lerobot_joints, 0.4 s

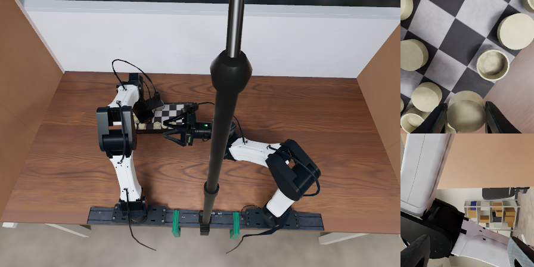R joints 44 94 48 57 -49 105, 221 140 318, -6 99 12, -11 12 -99, 58. L joints 7 116 88 -55 7 60, 408 271 95, 14 -9 -99, -82 -57 -6, 30. Camera -196 21 996, 51 1 -86, 3 -100 1
{"right_j1.pos": 44.3, "right_j2.pos": 93.7, "right_j3.pos": 47.9, "right_j4.pos": 56.8, "right_j5.pos": -48.8, "right_j6.pos": 105.0, "right_grip.pos": 63, "left_j1.pos": 6.6, "left_j2.pos": 116.5, "left_j3.pos": 87.7, "left_j4.pos": -54.8, "left_j5.pos": 6.8, "left_j6.pos": 60.2, "left_grip.pos": 32}

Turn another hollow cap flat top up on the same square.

{"right_j1.pos": 44.3, "right_j2.pos": 93.7, "right_j3.pos": 47.9, "right_j4.pos": 56.8, "right_j5.pos": -48.8, "right_j6.pos": 105.0, "right_grip.pos": 63, "left_j1.pos": 6.3, "left_j2.pos": 117.0, "left_j3.pos": 86.8, "left_j4.pos": -54.3, "left_j5.pos": 6.2, "left_j6.pos": 59.8, "left_grip.pos": 26}
